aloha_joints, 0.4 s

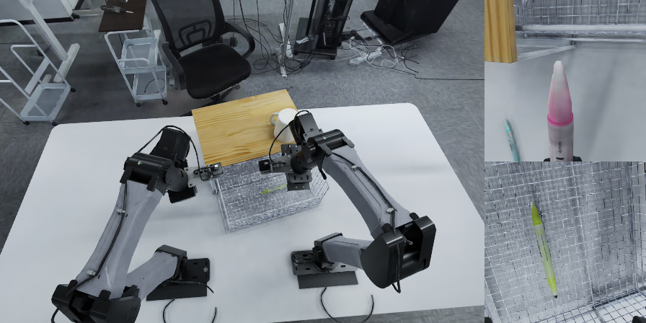R joints 16 71 64 -65 -7 -76, 242 -131 166, 25 21 -94, 96 3 26, 91. L joints -19 60 68 -77 0 59, 200 166 209, 33 -10 -94, -93 -22 -30, 12. Camera -127 26 854, 52 -2 -85, -7 -100 -1
[-0.340, 1.054, 1.190, -1.344, -0.006, 1.027, 0.13, 0.287, 1.240, 1.123, -1.136, -0.123, -1.318, 0.99]

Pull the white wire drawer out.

[-0.722, 1.302, 1.357, -1.361, -0.222, 0.558, 0.00, -0.127, 1.021, 0.916, -0.796, -0.742, -0.995, 1.00]
